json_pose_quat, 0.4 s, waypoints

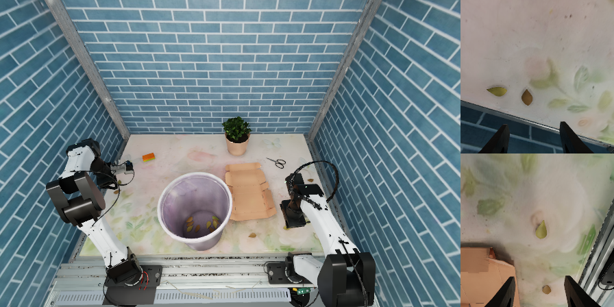R 175 -299 94, 3 -1 -100, -99 -11 -3, 50. L 356 473 94, 4 -3 -100, -90 -43 -2, 50. Camera -125 -45 883, 64 -2 -77, -1 -100 2
{"right": {"position": [0.175, -0.299, 0.094], "rotation": [0.007, -0.744, 0.667, -0.015], "gripper": 0.050}, "left": {"position": [0.356, 0.473, 0.094], "rotation": [0.005, 0.846, -0.532, 0.024], "gripper": 0.050}}

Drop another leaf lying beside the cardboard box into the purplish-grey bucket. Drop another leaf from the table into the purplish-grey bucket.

{"right": {"position": [0.177, -0.310, 0.068], "rotation": [0.003, -0.715, 0.699, -0.003], "gripper": 0.051}, "left": {"position": [0.361, 0.494, 0.069], "rotation": [-0.001, 0.840, -0.542, 0.003], "gripper": 0.051}}
